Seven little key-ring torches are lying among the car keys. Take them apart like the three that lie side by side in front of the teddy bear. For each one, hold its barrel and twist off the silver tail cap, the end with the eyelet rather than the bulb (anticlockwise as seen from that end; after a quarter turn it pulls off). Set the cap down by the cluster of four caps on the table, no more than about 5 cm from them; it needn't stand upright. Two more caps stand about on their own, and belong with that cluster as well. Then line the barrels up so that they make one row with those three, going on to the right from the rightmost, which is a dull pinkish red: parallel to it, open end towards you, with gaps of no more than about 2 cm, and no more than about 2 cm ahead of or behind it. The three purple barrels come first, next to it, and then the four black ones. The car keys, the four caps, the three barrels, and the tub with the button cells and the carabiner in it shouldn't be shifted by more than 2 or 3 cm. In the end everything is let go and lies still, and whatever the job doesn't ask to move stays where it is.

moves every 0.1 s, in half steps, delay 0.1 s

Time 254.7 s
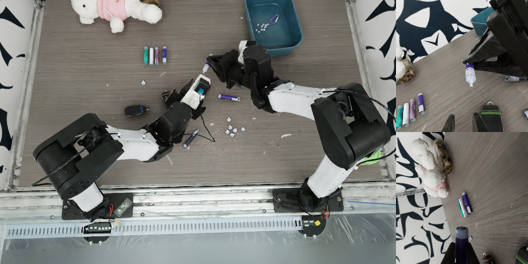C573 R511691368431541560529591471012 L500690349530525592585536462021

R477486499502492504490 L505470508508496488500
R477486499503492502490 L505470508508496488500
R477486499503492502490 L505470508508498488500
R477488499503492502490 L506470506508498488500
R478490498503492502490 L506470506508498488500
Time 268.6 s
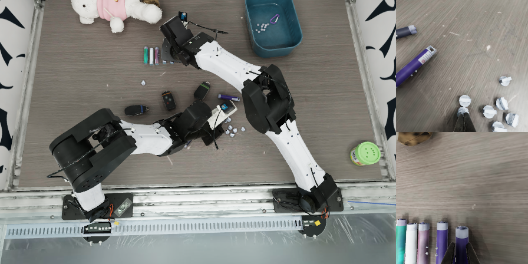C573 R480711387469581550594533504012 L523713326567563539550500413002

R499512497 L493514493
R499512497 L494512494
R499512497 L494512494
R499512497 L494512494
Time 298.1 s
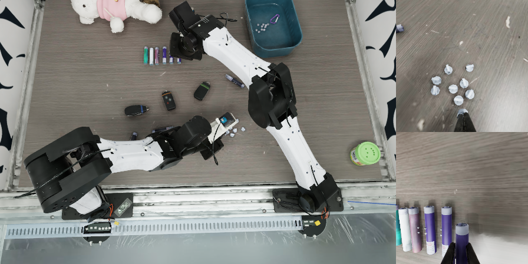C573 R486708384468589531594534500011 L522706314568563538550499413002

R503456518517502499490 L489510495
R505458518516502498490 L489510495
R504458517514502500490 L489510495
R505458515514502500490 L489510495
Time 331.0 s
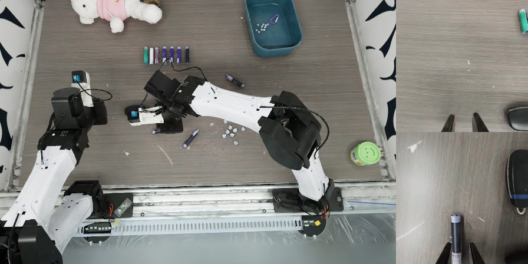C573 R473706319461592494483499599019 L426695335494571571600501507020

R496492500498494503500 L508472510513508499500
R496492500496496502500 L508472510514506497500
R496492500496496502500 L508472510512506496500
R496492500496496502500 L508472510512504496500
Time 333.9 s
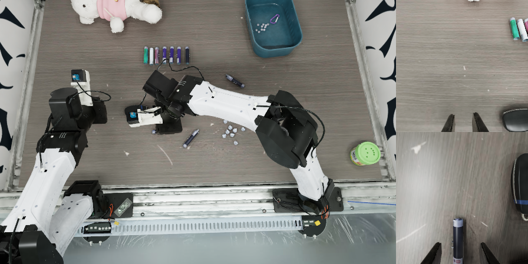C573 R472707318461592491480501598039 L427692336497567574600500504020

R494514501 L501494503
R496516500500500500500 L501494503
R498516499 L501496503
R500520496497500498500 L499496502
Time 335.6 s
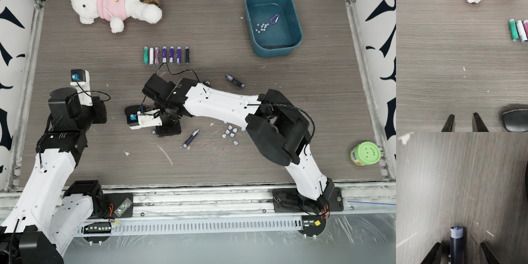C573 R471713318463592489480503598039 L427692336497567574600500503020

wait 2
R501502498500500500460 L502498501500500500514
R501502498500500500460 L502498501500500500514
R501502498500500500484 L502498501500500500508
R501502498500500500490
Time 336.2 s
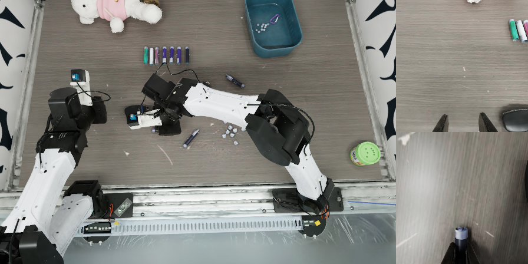C573 R471713318463592489480503598011 L427692336497567574600500503033

R501502498500500500490
R501502498500500500490
hold
hold
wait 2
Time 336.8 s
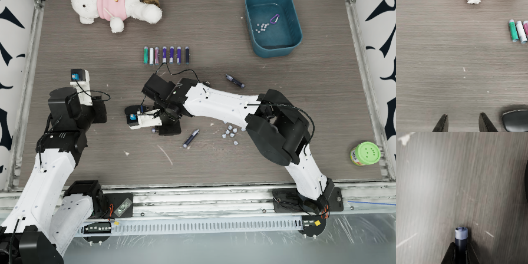C573 R471713318463592489480503598011 L427692336497566575600500503033

R497476501502500504490
R495452504506500509490
R491426506509500515490
R487404509511500519490
R486400510509508520490
R487412509505516518490
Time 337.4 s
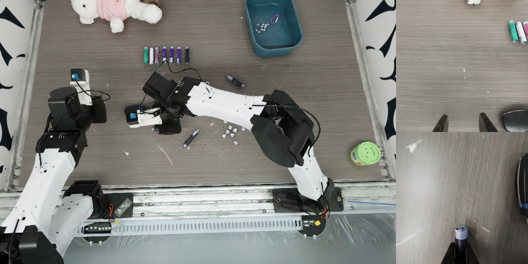C573 R471708319460591491480501598011 L427691336497566575600500503033

R499428513491550521490 L513500499501502503500
R510438518480584528490 L526500500504506505500
R527440536468612539490 L563496498510512511500
R528432561464630548490 L588494497515516517500
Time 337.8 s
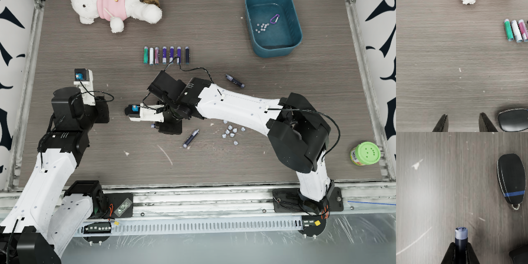C573 R473702318453588496502506600011 L431691336499566575600502500033

R535426589459640559490 L612492491523518520500
R544426609457644567490 L618496490526514522500
R557428618453640577490 L618492490530510519500
R564428622451636583490 L616490496531506518500
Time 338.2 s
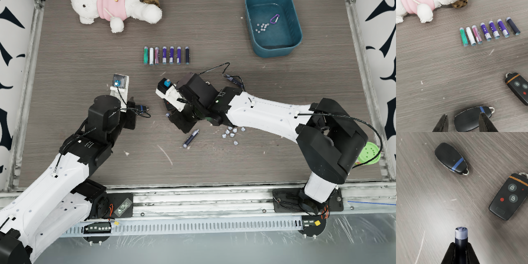C573 R484700325440579513558532575011 L454689335509558581597513480033

R569426625449630593490 L613488499534504514500
R570420628450624601490 L617480504537504509500
R564416619453612603490 L624466513543506504500
R557410611458600606490 L633456519547508497500
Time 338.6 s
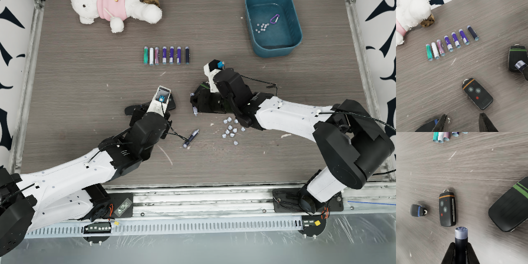C573 R500700341433565537572568512011 L477691332515550585591527469033

R536410585472576591490 L623456527548512493500
R520414565483554575490 L615460531547516490500
R502422544495532552490 L579462536541514488500
R497436531503518535490 L553464536536514488500
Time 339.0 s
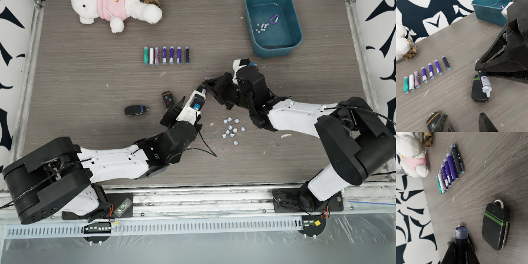C573 R508696351430549553541587474011 L497690335524534591587533465033

R499450521506512520490 L527464525526510488500
R501460517507508514490 L515472514517506492500
R504464517508506510490 L505482508510504495500
R504466517509506508490 L500494504
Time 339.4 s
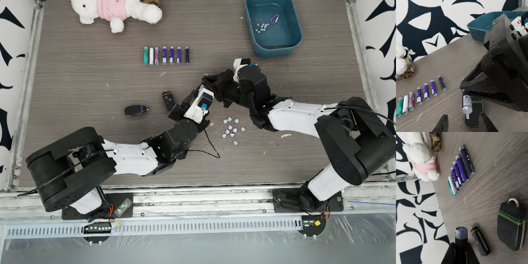C573 R507694352429544555532590470011 L503686338530522593587534464033

R504466517509506508490 L498502503
R504466517509506508490 L496506502
R504466517510506506490 L496510502
R504466517510506506490 L496510502
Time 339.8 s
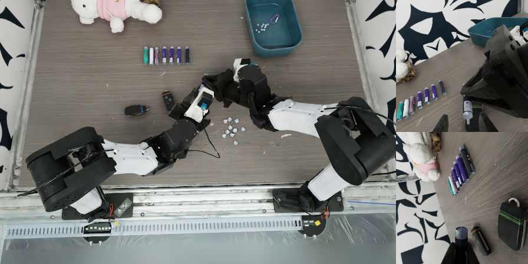C573 R507693352429544555532590470011 L503685339530519593588533465033

R504466517510506506490 L494512501
R504466517510506506490 L494512501
R504466517510506506490 L494512501
R504466517510506506490 L494512501
R502468516510506506490 L494512501
R501472513508504505490 L494512501
R502478508507504504490 L494512501
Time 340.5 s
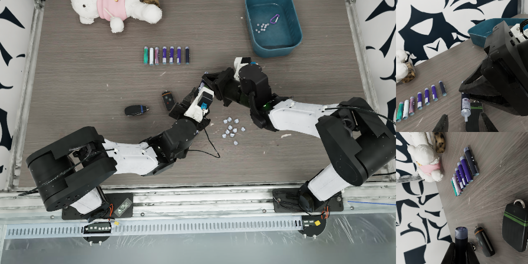C573 R507692353428541556530591471011 L503685339531519593588533465033

R503486507505504503490 L496510500
R503488507 L496510500
R503490507 L496510500
R504494505 L496510500
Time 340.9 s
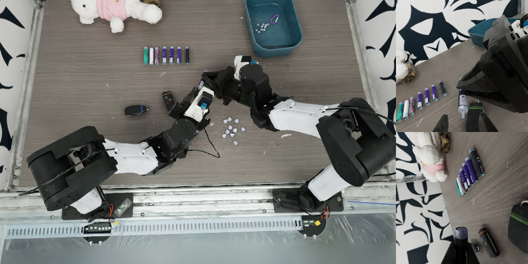C573 R507690353428539557529592473011 L503685339531519593588533465033

R504494505 L496510500
R504494505 L496510500
R504496505 L496510500
R504496505 L497508498
R504496505 L497506498
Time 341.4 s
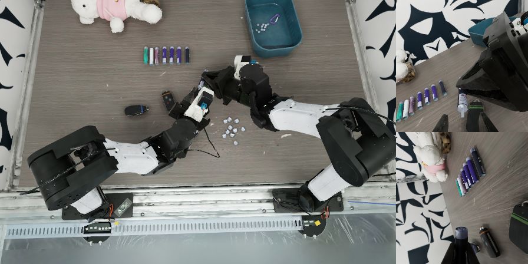C573 R507690354427539557528592473011 L503685339530519593587533465033

R505496503 L497506498
R505496503 L497506498
R505496503 L497506498
R503496502 L497506498
R502498501 L500508507498500499500
R501500498500500500490 L503510518
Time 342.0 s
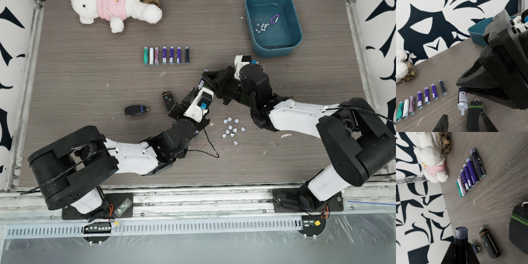C573 R507690354428539557528592473011 L503686339530519593587533465033

L504510524498500496500
L510502525500500493500
L514488519501502491500
L514482511504502491500
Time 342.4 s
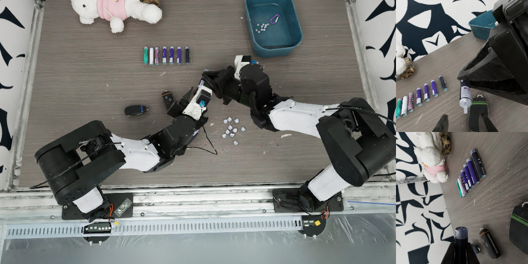C573 R507690354428539557528592473011 L502690342529522593587534464033

L513482506503500492500
L511484505503500492500
L509486504502500494500
L509486504502500494500
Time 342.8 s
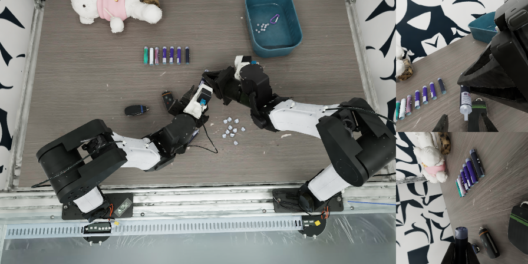C573 R507690354428539557528592473011 L502689343530521593587533464033

L509486504502500494500
L509486504502500494500
L509486504502500494500
L509486504502500494500
L508490503
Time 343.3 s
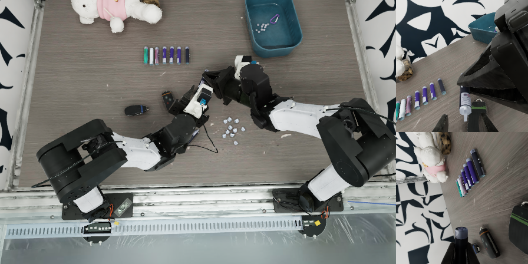C573 R507690354428539557528592473011 L503688343530521593587533464033

L504494500
hold
hold
hold
L500500500500500500467
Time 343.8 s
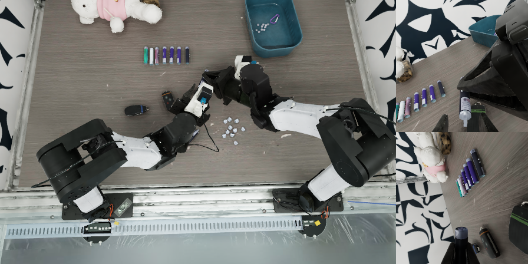C573 R507690354428539557528592473011 L503688343530520593588532465033

L500500500500500500467
L500500500500500500486
hold
L500500500492496478500
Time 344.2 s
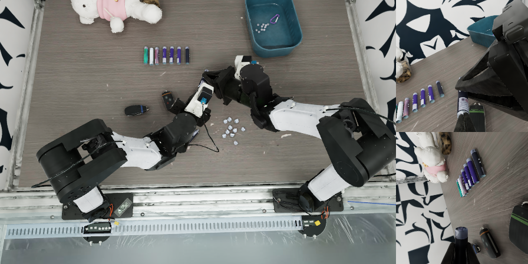C573 R507690354428539557528592473011 L504688343531520593588531464002

L500500500485492457500
L501500498472484418499
L503500499463478388499
L503498499452472360499
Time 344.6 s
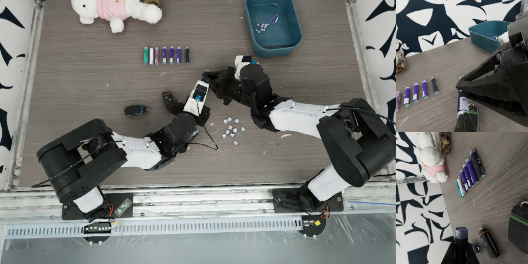C573 R507690353428540557529592472011 L504688343531521593593512466002

R500500500500500500490 L500500500500500500499
R500500500 L500500500500500500499
L500500500506504516499
hold
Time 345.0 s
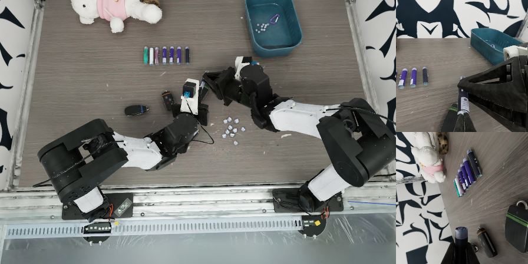C573 R508691353428540557529591472011 L504689342532521593595488470002

hold
hold
L501502498494498487499
L501502498489494469499
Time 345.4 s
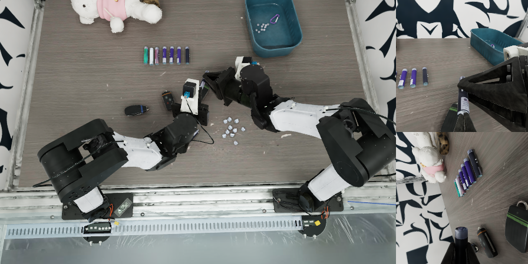C573 R508691353428540557529592472011 L504689342532521593595488470002

L501502498478488441499
L501502498470482417499
L504502498463480395499
L503500499459476386499
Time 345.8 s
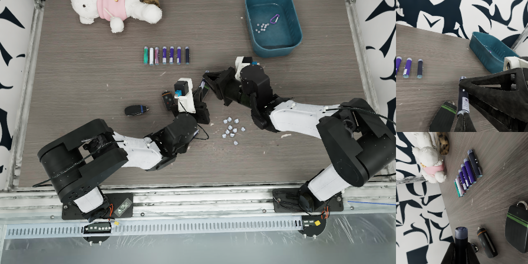C573 R508691353428540557529592472011 L505689342532521593590462478002

L503500499456476379499
L504498498456474376499
L503496495458476380499
L503494492461478387499
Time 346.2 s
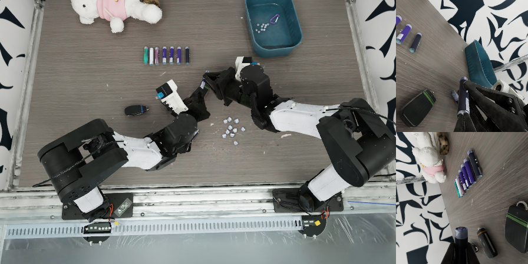C573 R508691353428540557529592472011 L505689342531521593555417500002

L496494483470482417499
L491490473479488444499
L483488456487492468499
L478484441492496483499
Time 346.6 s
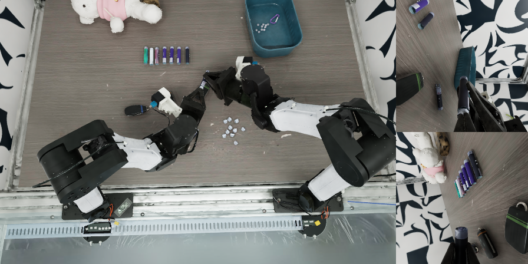C573 R508691353428540557528592472011 L505688341531521593518403516002

R498508518500500486490 L481486448496502500499
R493512533501498472490 L479496465499502513499
R483518575504494446490 L482510472500516545499
R479526603506488423490 L487520468503530573499
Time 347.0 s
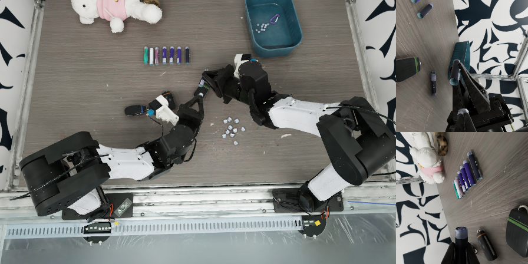C573 R506690356430543557534590473011 L505684334534520592514402516002

R479542617502480404490 L502526461506548599499
R490562612498472389490 L515538455508562617499
R503588592488460374490 L531558451510574625499
R515606574482450362490 L542566453512582626499
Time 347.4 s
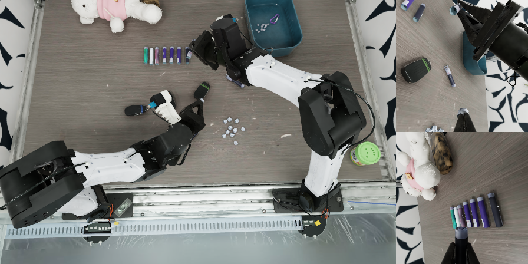C573 R497688381445561557566574484011 L506685329543532584553415505002

R533608526476452378490 L547572452515590621499
R547604483473456394490 L547578452514598618499
R552586445472468425490 L544592454516606612499
R540556449478478450490 L537598457515612607499
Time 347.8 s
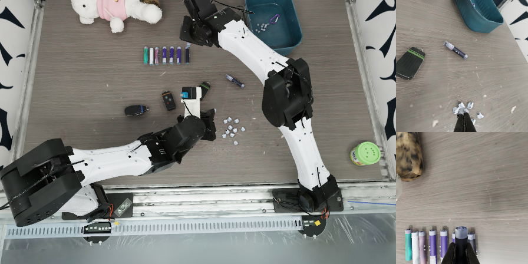C573 R496698393472584547594533498011 L515692324553552567583454469002

R530532460483488470490 L524592463514610592499
R519518479491494480490 L516582465511608579499
R511514486494496487490 L503562469507588559499
R508516488495496490490 L495546471503570543499
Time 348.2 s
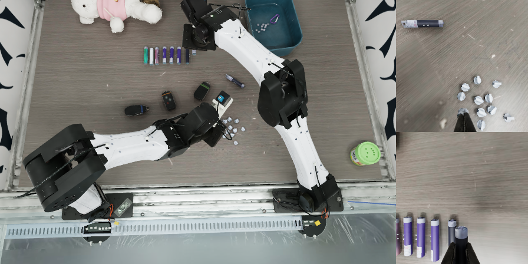C573 R499701389480590540598521502011 L520703322555571544569491428002

R505516489497496491490 L491530473502546527499
R504516491497496491490 L490520479499528516499
R504516491497496491490 L491514485498514511499
R504514491495498492490 L490510489497508508499
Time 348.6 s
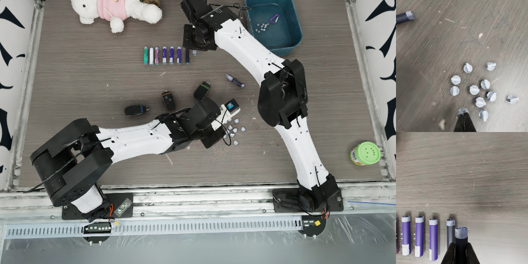C573 R500701389481590540598520502011 L520707320555577533552500415002

R504516491495498492490 L490510494497504508499
R504516491495498492490 L490510494496504507499
R504516491495498492490 L490508494496502507499
R504516491495498492490 L490508494496502507499
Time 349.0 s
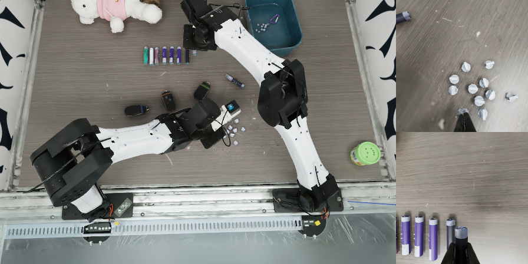C573 R500701389481590540598520502011 L520707320555577532550500414002

R504516491495498492490 L492508495496502507499
R504512491497498493490 L492508495497502505499
R502508494499498494490 L493506496497502505499
R499502494 L492506495497502505499
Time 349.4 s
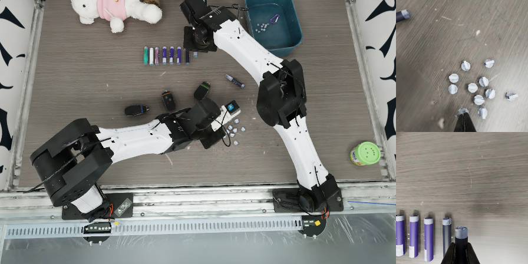C573 R500703388483591538598518502011 L520707320554578532550500414002

L492506495497502505499
L492508495497502505499
L492506495497502505499
L492506495497502505499
L493506496497502505499
L492506495497502505499
L492506495497502505499
L493506496497502505499
L492508495497502505499
L492506495497502505499
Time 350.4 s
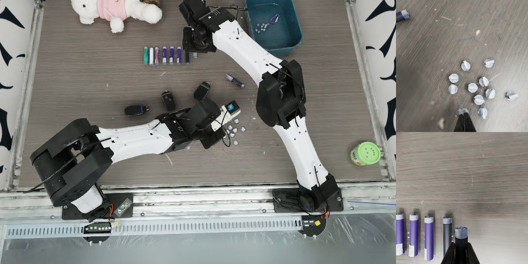C573 R500703388483591538599517503011 L520707320554578532550501413002

L492506495497502505499
L493506496497502505499
L492506495497502505499
L492506495497502505499
L492506495497500505499
L493506496497500505499
L493506496497500505499
R498508499 L493514496497502505499
R495518497 L493520496497502505499
R494528498 L493528496497500505499
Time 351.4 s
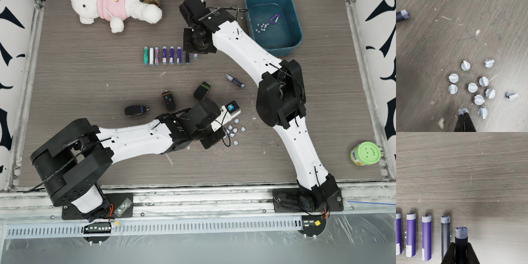C573 R501705387484592537599516503011 L520707320554578532550501413002

R490530505 L495532497
R489528510504500505490 L493532496
R490524512506500506490 L492534495
R490520512506500506490 L490532494
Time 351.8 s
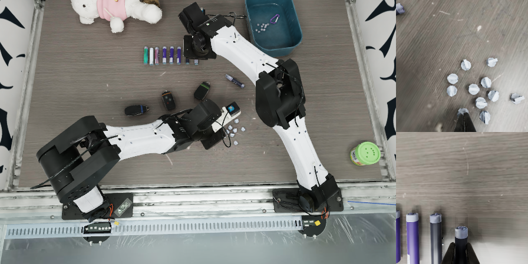C573 R501710386485592535599515503011 L520711320554578532550501413002

R492522512504500505490 L492530495
R491512513506500506490 L490522494
R491508511504500505490 L490518494
R495508508 L488516492
